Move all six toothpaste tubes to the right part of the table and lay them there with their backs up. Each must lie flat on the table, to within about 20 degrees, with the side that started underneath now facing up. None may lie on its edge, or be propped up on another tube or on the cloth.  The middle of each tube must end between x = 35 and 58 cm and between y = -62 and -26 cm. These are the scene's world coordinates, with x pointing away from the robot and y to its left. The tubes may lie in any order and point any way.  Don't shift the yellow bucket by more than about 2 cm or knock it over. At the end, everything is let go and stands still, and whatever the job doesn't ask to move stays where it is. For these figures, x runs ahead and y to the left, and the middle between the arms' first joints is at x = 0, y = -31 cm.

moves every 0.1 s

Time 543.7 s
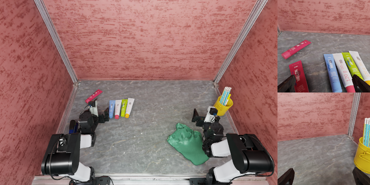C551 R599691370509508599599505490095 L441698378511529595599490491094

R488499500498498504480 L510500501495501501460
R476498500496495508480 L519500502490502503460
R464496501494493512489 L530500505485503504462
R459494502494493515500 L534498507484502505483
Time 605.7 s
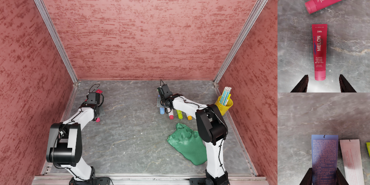C551 R542713400495583556600507499034 L432710375481586547590497543051

R503501498499500496490 L495512497496498503500
R503501498499500496490 L495512497496498503500
R502501498499500497490 L495512496496498503500
R502502498 L496509497497498502500
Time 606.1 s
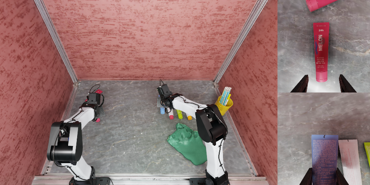C551 R543713400497583556600504499034 L431712375479587544590499543051

R501502498 L498505498
L499502499
L500502499
hold
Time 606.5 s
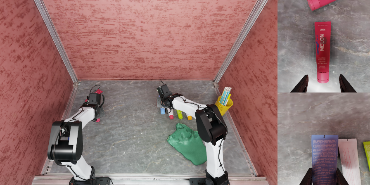C551 R543713400498583555600503499034 L431713375478587543590501544051

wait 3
R500510498498499499490 L498510502
R501518497496499498490 L497517504
R501523496495498498490 L495521505
R501518497496498498490 L496516503
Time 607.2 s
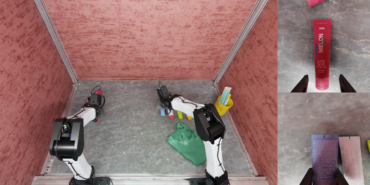C551 R544718399500585552600501500034 L431718375478588542590501544051

R500513498497498499490 L496512504
R500509498 L496510505
R500509498 L495511504
R500510498498499500490 L495512501
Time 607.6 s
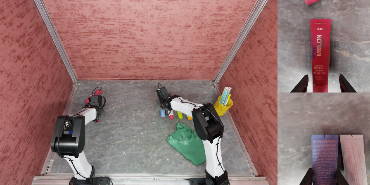C551 R544721398500586551600499501034 L431721377478587543590501544051

R500511498 L495511501
R500512497497499500490 L495511501
R500511497497499500490 L495511502
R500508498 L495509500
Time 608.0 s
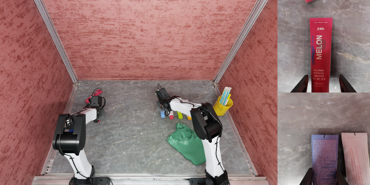C551 R544724398501587549600498501034 L430724378477587543589501545051

R500505499 L496506500
R500502499 L497503499
L498503498
L498503498
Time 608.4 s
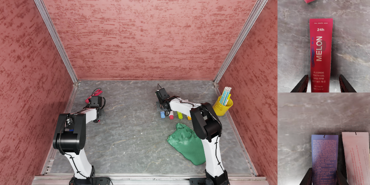C551 R544724398501587549600498501034 L430724378477587544589501545051

L497503497
L498503497
L499503498
hold
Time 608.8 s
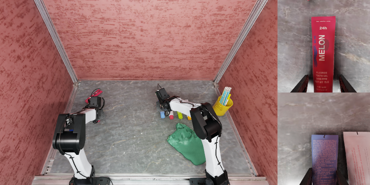C551 R544724398500588548600499502034 L429725378478587543590501544051

hold
hold
hold
hold
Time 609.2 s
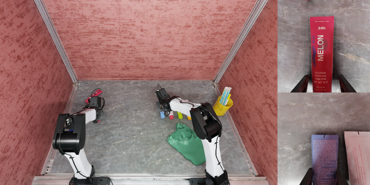C551 R543724398500588548600499502034 L429725378478587543590500544051

R500501500500500500514 L500500500500499500460
R500501499500500500513 L500500500500499500460
R500501500500500500512 L500500500500499500467
L500499500500499500473
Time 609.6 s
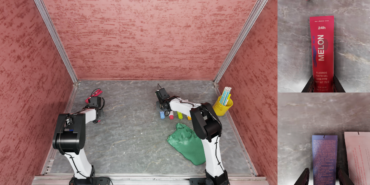C551 R543724398500588548600499502046 L429725378479587543590500544027

L500499500500499500473
L500500500500500500473
R499479502504500502500 L500483504505500500490
R497458506509500504500 L500467508510500500490
R494450503508500509500 L504457508510501496490
R492444500508500513500 L509448508511502491490
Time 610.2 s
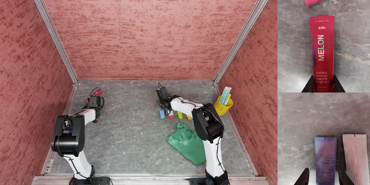C551 R542718398496586551600502503046 L430720378480586547590498543027

R487450495505501519528 L517449507510503484490
R484461490502501523528 L524453507509504479490
R481470489500502526515 L531457506509506475490
R478472489500502528500 L536460505510507473490
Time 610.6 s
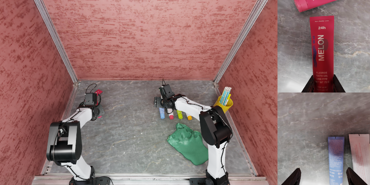C551 R538710395480583553598521503074 L435712378497586551589479540027

R474471491500502530500 L539461505510507472490
R471468492501502531500 L541460506511507471490
R469467494502502532500 L543462506510507471490
R468467494503502532500 L543463505511507471490
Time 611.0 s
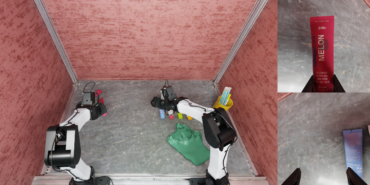C551 R531707392461577552589545500074 L446706379521581555582455535027

R466467494503502532500 L544464505511507471490
R465466496503502532500 L545464505512508471490
R462464497503501532500 L546463506513508470490
R460464496504501532500 L547461507514508470490
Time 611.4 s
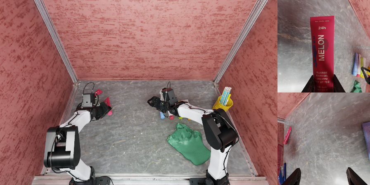C551 R523705391445565553575566497074 L455703378542571557568434532027

R459464497504500533500 L549460507515509470490
R460466497503500533500 L550458508515510470490
R461468500503500533500 L549459508516510470490
R462474501502500532500 L549461508516509470490
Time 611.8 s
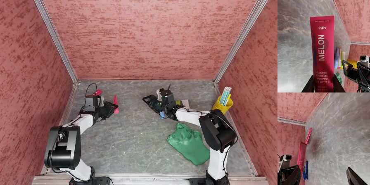C551 R512698390430545555553585498074 L468698379561553559550417523027

R463482501501500531500 L549466508514509470490
R464486501500500530500 L548469507514510470490
R464484502500500531500 L546469509515510470490
R466481504501500531500 L544468509516509471490
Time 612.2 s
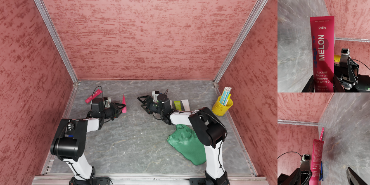C551 R502699391421527555530595495074 L480699381575533558527406519027

R475480503502500524500 L533466507515508477490
R477476507503500520500 L523464504515506482490
R478471510505500516500 L514463502515505486490
R477472511505500514500 L511469501514505489490
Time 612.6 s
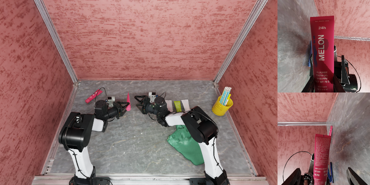C551 R495697392418514555514599495074 L486696383580516558511401512027

R480481508503500511500 L510477498511505491490
R484488506502500509500 L510481497509505493490
R487491506501501508500 L510482496509505494490
R488491506501501507500 L510483496509505495490
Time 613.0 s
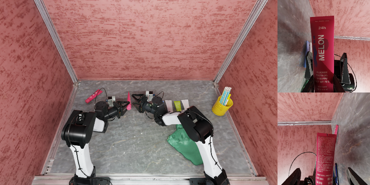C551 R491696394417509555508600496074 L487695384581510558506401510027

R488489506502501507500 L510484496508505495490
R487488506502501507500 L509484496508505495490
R489489505502501506500 L509484496508505496490
R492491503502502504500 L508484496508504497490
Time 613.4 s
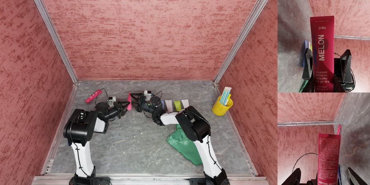C551 R488695395416506555505600496074 L487695384582507557502400509027

R495492502502502504500 L508484496508504498490
R496492502502501503500 L507484497508504499490
R497492502502501503500 L507485497507504499490
R497493502501501503500 L506487497506503499490
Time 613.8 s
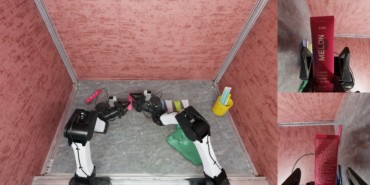C551 R488694395417505555504600496074 L488693383583505555502400506027

R497494502501501503500 L504489499505502499490
R497496501 L502492500504501499490
R499498500 L500494501
L500497502
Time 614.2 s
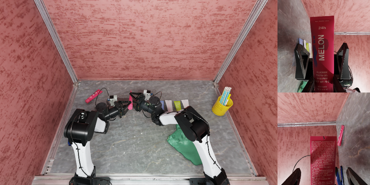C551 R487693396417503556501600497074 L489691383584502554501400502027

L499498502
L499499502
hold
hold
hold
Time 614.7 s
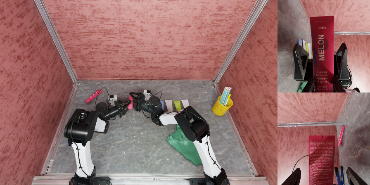C551 R487693396417502556501600497074 L489691383584501554501400502027

R500501500500500499460
R500501500500500499460
R500501500500500499460
R500503500499500499463
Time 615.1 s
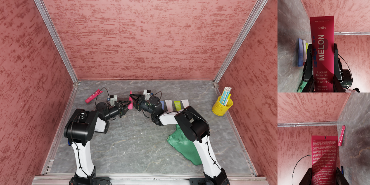C551 R487692396417502556501600498035 L489691383584502554500400503027

R500503500499500499465
R500502500499500499465
R500502500499500499465
R500502500 L500500500500500501525
R500502500 L500500500500500501525
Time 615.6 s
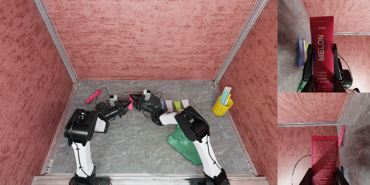C551 R487693396417503556502600497035 L489691383584502554500400502039

R500502500 L500500500500500501522
R500496499 L500502499
R500495499
R500495499
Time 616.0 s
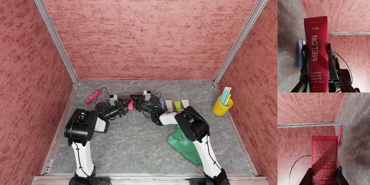C551 R487694396417505556503600495035 L489691383584502554501400502051

R505495497502499497490 L488503497500501505500
R511496494502499492490 L477503495501503509500
R518498493502499485490 L464504496504505515500
R523496493502499480490 L456505499506507520500
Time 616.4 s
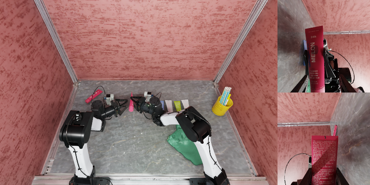C551 R489697394418513555512599494035 L482691384584508554510401499051

R518490497503499485490 L470506499504507516500
R521489500504500483490 L475512499502510518500
R523494500503499481490 L473519497500511520500
R519497498502499484490 L479517496499509515500
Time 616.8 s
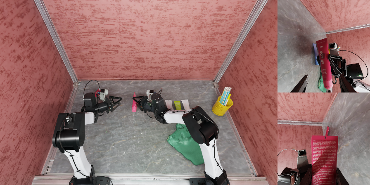C551 R494697393421526555529596495035 L471691388584521550529405491051

R522497500502499482490 L471516497500508517500
R524498501502500480490 L471518496500510518500
R520496501502500484490 L479514496500510514500
R521491504503500483490 L473519498500509516500
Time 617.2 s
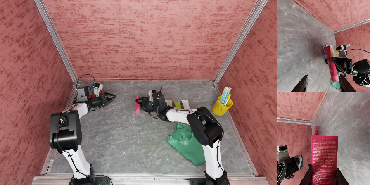C551 R499701392425540553544590494035 L462689391582531549544412482051

R523487507505500481490 L472531495496510517500
R519483508505500485490 L478531495494508513500
R521483508505501484490 L472528497496507516500
R523487508505501481490 L469528497497507518500
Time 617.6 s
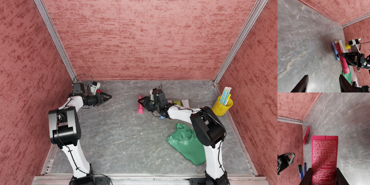C551 R504703393433553552560580495035 L453693394579544544557422475051

R519487507504501485490 L476524499497506515500
R522488508504501483490 L471526501497506516500
R525489509504501481490 L469528501496507518500
R521486508505501485490 L475525501496506514500
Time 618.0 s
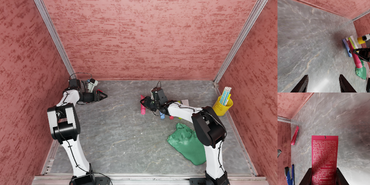C551 R509705394443564552573568496035 L444695398572555542569435467051

R523487509505501483490 L470526501497506516500
R525492508504501480490 L467528500497506518500
R521489508504501484490 L474524501496505514500
R522492510503501482490 L470526503497505516500
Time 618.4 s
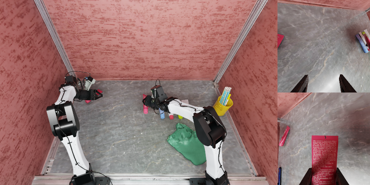C551 R513705395453571553583556499035 L435697402563565541577450461051

R525500509502501479490 L467528503497506518500
R522500508501501483490 L474525502496505514500
R524508508501502481490 L470527503496505516500
R526518506499502478490 L467529504496505518500
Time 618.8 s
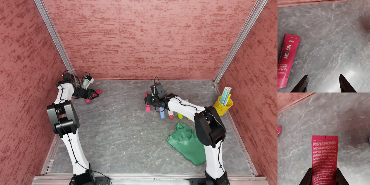C551 R517703397464576555591542500035 L427700406553574541582467454051

R523518505499502481490 L473526503496504514500
R521517505499502481490 L472528502496504514500
R519514505499501482490 L473529500496504513500
R518511506500501482490 L473528503497504513500
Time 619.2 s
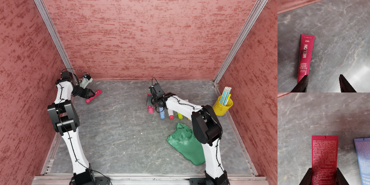C551 R522708398478581554596527500035 L419703410542580542584482449051

R516508505500502486490 L480526499496503509500
R514509502500502487490 L483526498495502508500
R511509502500502488490 L486526497495502507500
R508509502500501489490 L487526499496501506500
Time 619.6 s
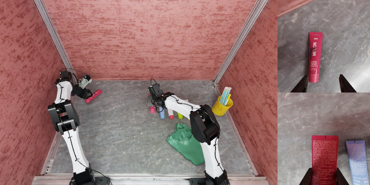C551 R525710399487583555599517499035 L414705411535584542584492446051

R506508502500501490490 L488526498496501505500
R506507501500501491490 L489525499496501504500
R506505501500501491490 L489524500497500504500
R506505501500501491490 L488524501497500504500
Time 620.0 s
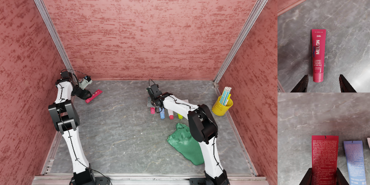C551 R526712400492583555599510499035 L412708412531585542583497444051

R505505501500501491490 L488523501497500504500
R505505501499501493490 L490522499496500502500
R505504500499501494490 L493521498496499501500
R504502500499501496490 L495518497496499500500
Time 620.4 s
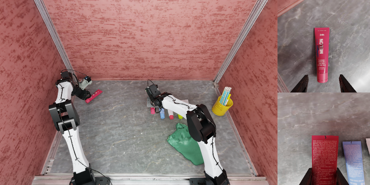C551 R526713400495584555600506499035 L410709413528586542582501443051

R504502500500501496490 L496517496496498499500
R503501500500501497490 L497517496496498498500
R503502500 L497517496496498498500
R502502500 L498517496496498498500
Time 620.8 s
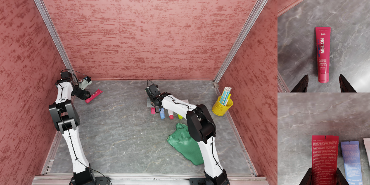C551 R527713400497584555600504499035 L410710413528586542582501443051

L499514496496499498500
L500509496497499499500
L501503497
L501500498
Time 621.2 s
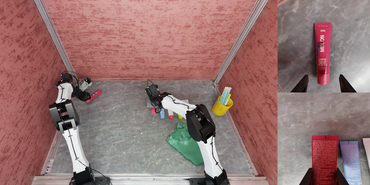C551 R528714400498584554600503498035 L409713412528587540583499444051

L501499498
L501499498
L501499498
L501499498
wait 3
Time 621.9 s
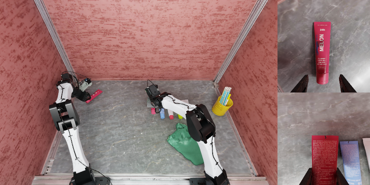C551 R528714400498584554600503499035 L409714412528588539583498444051

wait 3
R500509499498499499490 L500507504
R501517498497498498490 L500514507
R501523497496497498490 L499520509
R501520497496498498490 L499521509
